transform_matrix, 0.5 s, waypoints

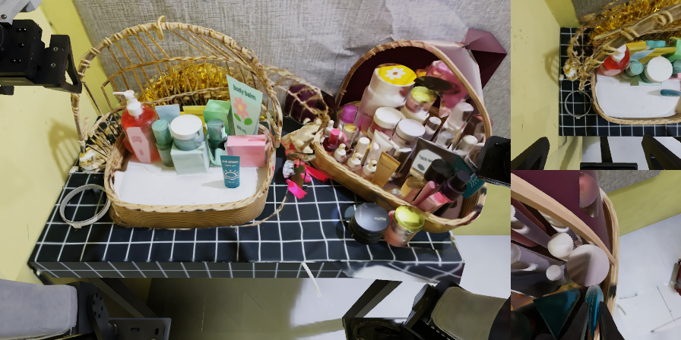R 253 -413 136, 56 -22 -80, -37 -93 -1, 11. L 268 297 303, 45 0 -89, 1 -100 0, 92. Camera -85 1 555, 62 0 -78, 0 -100 0
right matrix: 0.738 -0.372 0.563 0.253 -0.299 -0.928 -0.221 -0.413 0.605 -0.005 -0.796 0.136; gripper: 0.011
left matrix: 0.894 0.010 0.447 0.268 0.009 -1.000 0.004 0.297 0.447 0.000 -0.894 0.303; gripper: 0.092

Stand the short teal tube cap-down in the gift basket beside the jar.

right matrix: 0.748 -0.353 0.563 0.237 -0.286 -0.936 -0.207 -0.399 0.599 -0.006 -0.800 0.242; gripper: 0.000
